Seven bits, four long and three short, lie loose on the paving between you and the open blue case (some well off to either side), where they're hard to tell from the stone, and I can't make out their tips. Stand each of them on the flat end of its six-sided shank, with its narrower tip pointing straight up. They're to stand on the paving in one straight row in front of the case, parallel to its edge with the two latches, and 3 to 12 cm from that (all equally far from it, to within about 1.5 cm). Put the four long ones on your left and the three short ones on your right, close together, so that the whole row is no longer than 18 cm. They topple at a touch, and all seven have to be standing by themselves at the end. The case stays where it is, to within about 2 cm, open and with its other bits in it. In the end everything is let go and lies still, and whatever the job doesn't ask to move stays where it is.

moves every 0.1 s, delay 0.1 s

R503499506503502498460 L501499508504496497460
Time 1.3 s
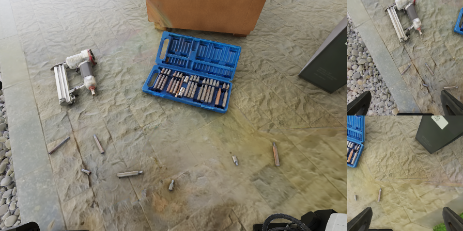C560 R617567305499587549600499502094 L409568299498589546600501503094

R505497513506504496460 L502497516509491494460
R490510511504506499461 L511515513507481483462
R472519507503508501481 L522532506503473473481
R450530499501507504490 L534551495498466464490
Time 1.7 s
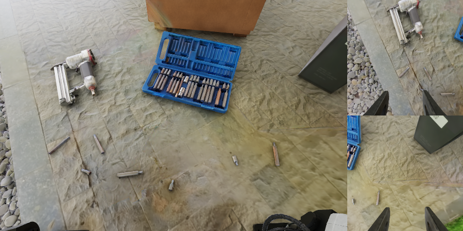C560 R617572307500588548600500499042 L410572301499588547599494514041

R441533496501507504500 L540559490495461460500
R438536495501506504500 L543566488490458459500
R437540496501505504500 L544567488486457460500
R437543496501503504500 L543568489481458464500
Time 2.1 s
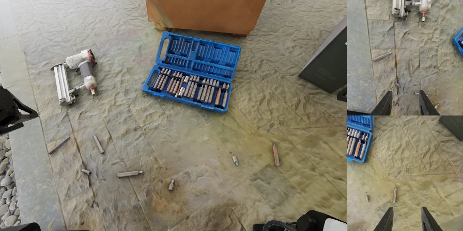C560 R594588304494591541600506500037 L421596294514592537580468550036

R437544496501502503500 L542569488477459467500
R437543496500500502500 L536565490477466475500
R436544497499499502500 L530563490476473481500
R436545497498498501500 L520547494484484488500
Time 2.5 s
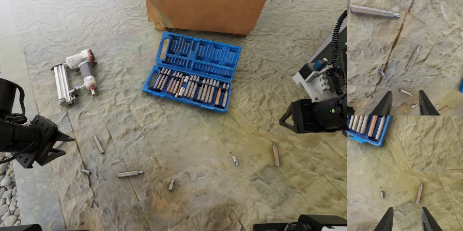C560 R570606298488594532599510508037 L431620288528594520547469582036

R436547497496497499500 L513534495491492493500
R445547498495497498500 L508519488492496495500
R455547499495498497500 L507513479489499496500
R476536501498501497500 L507508479490499496500
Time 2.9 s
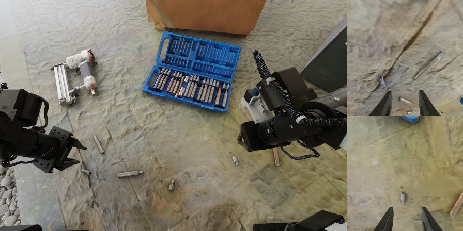C560 R550623293487597521598509519037 L434631287531594512537476590036

R489528502500501498500 L506505482491500496500
R502518495498502497500 L506504484492500497500
R508514486494501495500 L506503485493500497500
R508508487494501495500 L506503485493500497500
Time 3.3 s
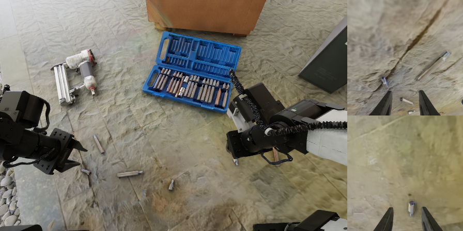C560 R546633291489598517598508520037 L434632286531594511537477590036

R506505490495501496500 L506503485493500497500
R506504491496501496500 L505503486493500497500
R505504491497501496500 L504502488494499498500
R505503491497501496500 L502501492496499499500
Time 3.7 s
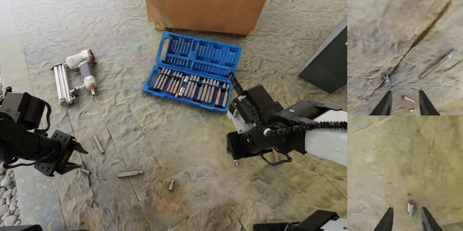C560 R546633291490598516598507519037 L435632284533594507537480591036

R505503491497501496500 L501500496
R505503492497501497500
R505502494497501498500
R503502496
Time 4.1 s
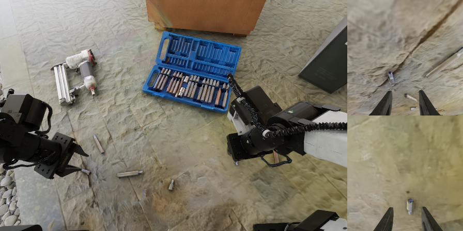C560 R547634289492599514598505519037 L436633282534594505536482592036

R502501498
hold
hold
hold
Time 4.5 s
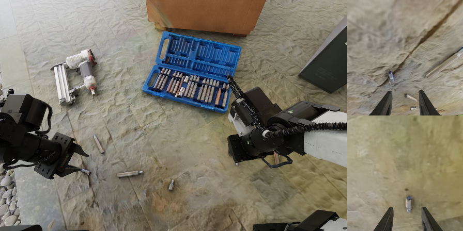C560 R547634289493599513598505518037 L436633282534594505536482592036

hold
R502511497495500497500 L500511495493500500500
R504522492490500495500 L500523488486500499500
R505527490488500494500 L500528484482500499500
R505523491490500494500 L500526484483500499500
R503512495495500497500 L500515491491500500500
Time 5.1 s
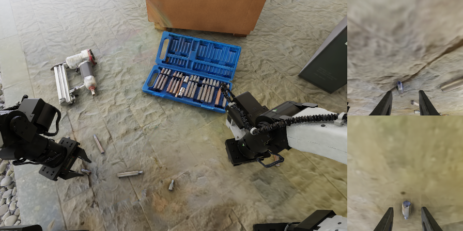C560 R549641286499600502598501518037 L436639278534593491536496593036

R501505499 L500507496496500500500
R501504499 L500504498
R501504499 L500504498
R501504499 L500504498
R501504499 L500504498
R501504499499500499463 L500504499498501500464
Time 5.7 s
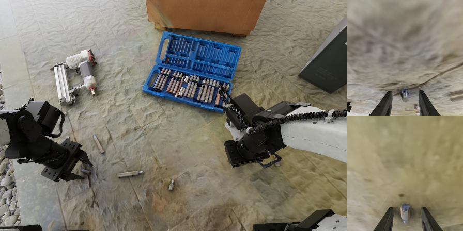C560 R549642285500600500598500518037 L436641277535593487536500593036

R501504499499500499463 L500504499498501500464
R500504499499500499485 L498504498498501501486
R501504499499499499490 L497504497499501501490
R501504499499499499490 L497504497499501502490
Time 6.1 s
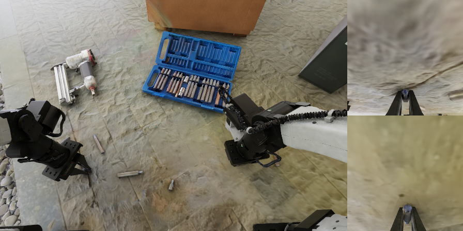C560 R549642285500600500598500518011 L437641277536592486536500593010

R501504499499500499490 L497504497499501502490
R501504499 L497504497
R501504499 L497504497
R499496502502503501490 L497500497
R497489506506507503490 L497497497
R497489506505523504490 L499485498501503502490
R497489506505537504490 L500472500504505502490
R498494504502548503490 L510463512519516503490
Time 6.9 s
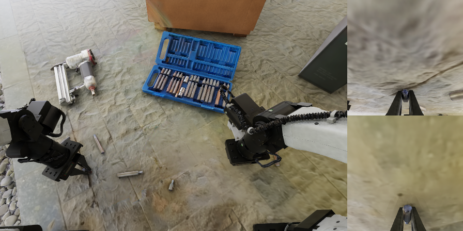C560 R549641285500600501600500507011 L437641276536592485536501593010

R499499502500554503490 L517457528535525503490
R500502500499544501490 L529461543550536503490
R501506499498533500490 L535467556560540503490
R501506499497520499490 L539474557560540503490
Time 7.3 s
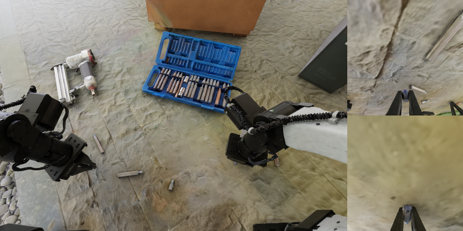C560 R549641285500600501593501463011 L445631280535594503558476577010

R501506499498511499490 L539476554558537503490
R500503500499506500526 L540472552555534502490
R500503500499503500526 L541468551553531501490
R499498501500502500521 L542465549551528501490
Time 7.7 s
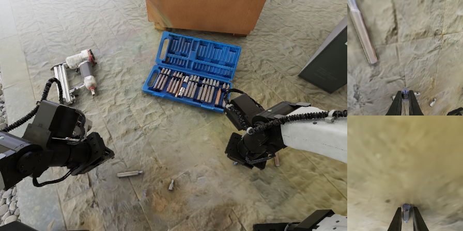C560 R550642284502600498588497452024 L457630287540588527581452534010

R493495505501501503500 L543463548550526500490
R492481506502501503500 L543464547548523500490
R492468506502500504500 L542465546546521500490
R492464506502498504500 L543462546546519500490
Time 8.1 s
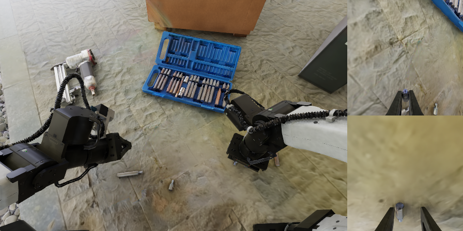C560 R551641284504600497587495451036 L470628293549576542586449493010

R493466504503496504500 L545456547547518499490
R494476501503482502500 L547449549548516498490
R495484500504469500500 L548444549548514496490
R493487503507449498500 L548443548548512495490
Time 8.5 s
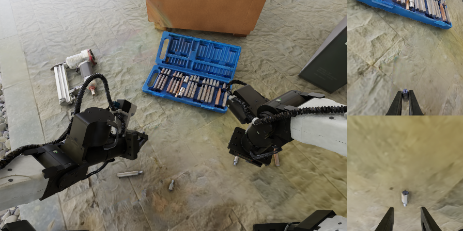C560 R550635285503600499590497456036 L481628300557566550582458462010

R493487505510435496500 L549440548549511494490
R495488507512426493500 L549437547549509493490
R496491507512421491500 L548435546549508493490
R495492510512419489500 L547436544548506492490
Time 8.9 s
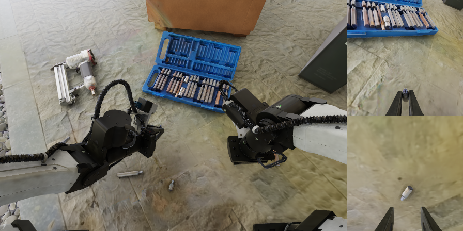C560 R549633284505600505599494513036 L493628306563553557576473440010

R493491513513418488500 L546439542547504491490
R492490514513418486500 L542451540540502491490
R491490514513419485500 L539460538535501490490
R490489515512420483500 L532468537527499490490
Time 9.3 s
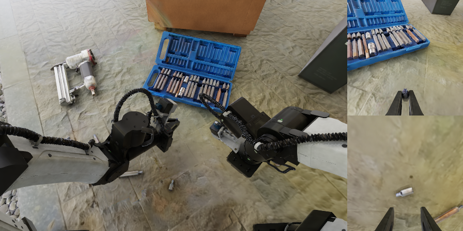C560 R550633284509598516561482577036 L505629313568539562570491429010

R490489515511420481500 L527475534521498491490
R490489515511421479500 L514486523513498495490
R490489514511422478500 L505496514508498499490
R490492513510425477500 L502489511508498499490
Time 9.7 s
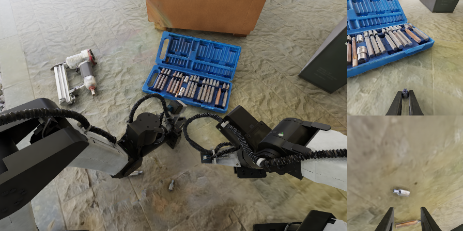C560 R549633285511595528477475594036 L510637317568538563569496428010

R490493512509429476500 L503482512509498497490
R490496511508442480500 L504477513510498497490
R491498509507454484500 L504477513510498496490
R492497509507470491500 L504477513510498496490
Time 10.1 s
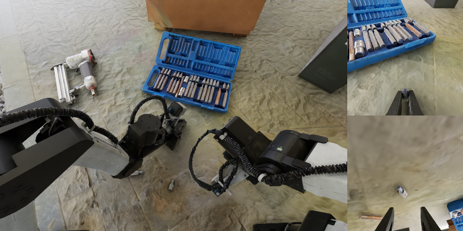C560 R549634286512593535428484567036 L510638317568539563569496428010

R492495509506481496500 L504477513510498496490
R491492510506489500500 L504477513509498496490
R491491509506493502500 L505477512508498495490
R491492508505495503500 L505480509507499495490
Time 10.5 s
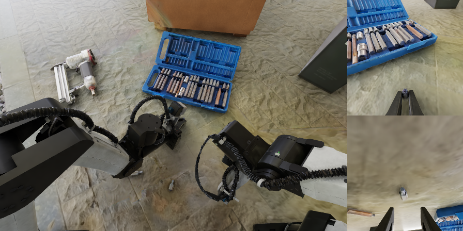C560 R549635286512592538416490553036 L510637318567537564570499428010

R492492507505496503500 L503485506505499496490
R493493506504497503500 L501492503502500498490
R495495504503498502500 L500496502
R497498502
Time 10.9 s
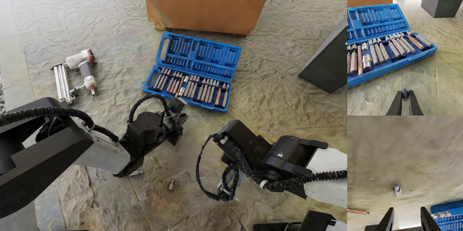C560 R547634288509591541414486549036 L511633320568531567570500429010

hold
hold
hold
hold
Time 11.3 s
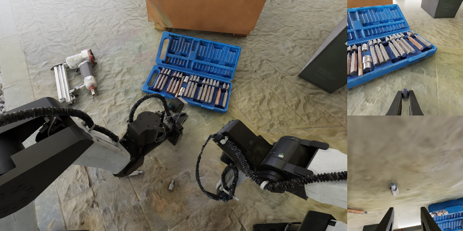C560 R547633288508590542414485548036 L511633320568531567570500429010

hold
R504509499496501497500
R507518498493502494500
R507517498493502494500
R505513498495501495500
R503505500498501498500
R502503501
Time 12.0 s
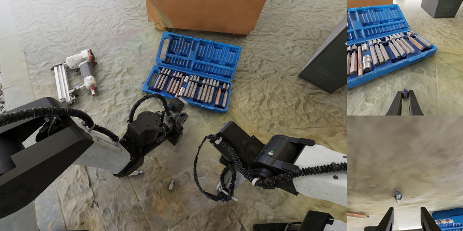C560 R547637287512592538413491549036 L511633320568531567570500429010

R502503501
R503504501 L501498499
R506513497494501495500 L500507498499500501490
R509522494491501492500 L499516497497500502490
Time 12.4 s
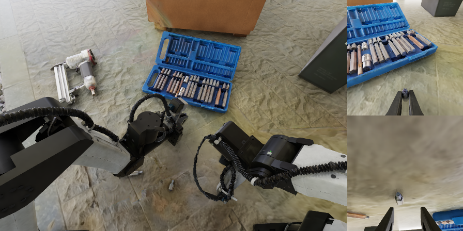C560 R548638287513592537413492549036 L511633320567532566570500429010

R507518494492501493500 L498520497497500503490
R503509497496500497500 L497523497496500503490
R500500500500500500500 L500500500500500500490
hold
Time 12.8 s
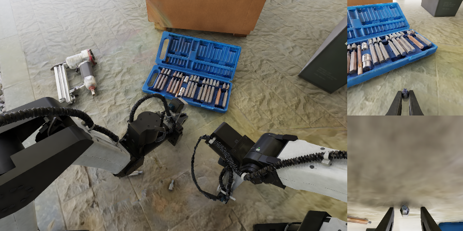C560 R549641286518593533413499550036 L511633320567532566570500429010

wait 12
R501501499 L500499500
R502501498498500499500 L499497501501499499490
R502501498 L498507500499499501490
R502501498 L497516499497500502490
R502501498498500499464 L497520498497500503490
R502501498498500499464 L496524497496500503490
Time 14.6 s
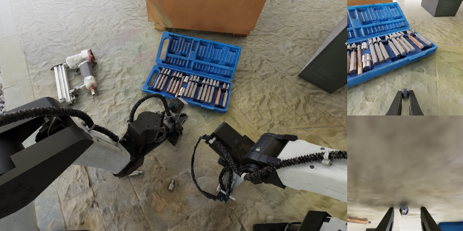C560 R549641287518593533413499550025 L511633320567532566570500429010

R501501498498500499486 L496528496496500504490
R501501498498500499490 L496530495495500504490
R502499497498500499490 L496529495495500504490
R502498497497500498490 L496527495496500504490
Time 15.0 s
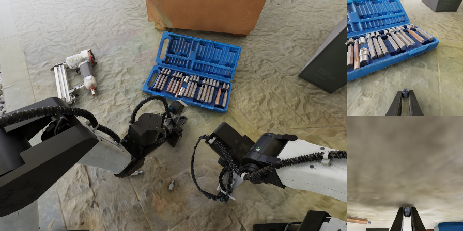C560 R549641287518593533413499550011 L511637320567535566570500429010

R501485498499502501490 L496525496496500504490
R499472500501504504490 L496524496496500504490
R488463509511514519490 L497516498497500502514
R478458518520523534490 L498511498498500501511
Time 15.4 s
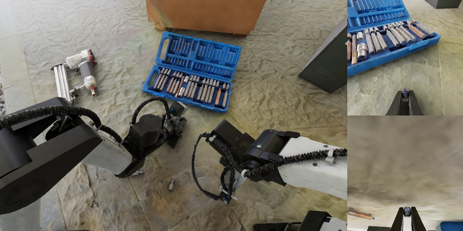C560 R550638286519593532414500551011 L510639319566536565570500429011

R469463526526534550490 L498510498498500501509
R462471532528539561490 L498509498
R456474537525540568490 L495505495
R450465543524539574490 L492502492
